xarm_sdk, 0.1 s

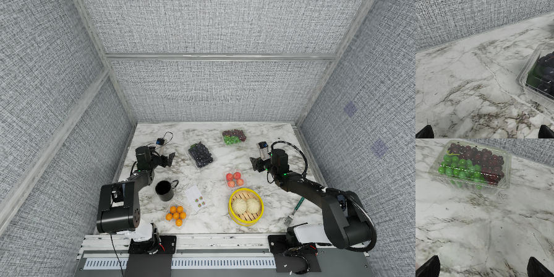R 386 -204 121, 81 25 -53, 35 -93 8, 79. L 419 288 127, 85 -33 -42, -39 -92 -6, 91. Camera -114 69 889, 63 -1 -77, -1 -100 0
right.set_servo_cartesian([386.0, -203.6, 121.3, 171.0, -57.6, 28.0])
right.set_gripper_position(736)
left.set_servo_cartesian([419.0, 288.2, 126.9, -171.3, -64.9, -30.9])
left.set_gripper_position(850)

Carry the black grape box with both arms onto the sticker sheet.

right.set_servo_cartesian([385.7, -157.9, 122.5, 171.8, -54.3, 38.3])
right.set_gripper_position(703)
left.set_servo_cartesian([427.3, 269.2, 122.3, -171.1, -61.0, -46.0])
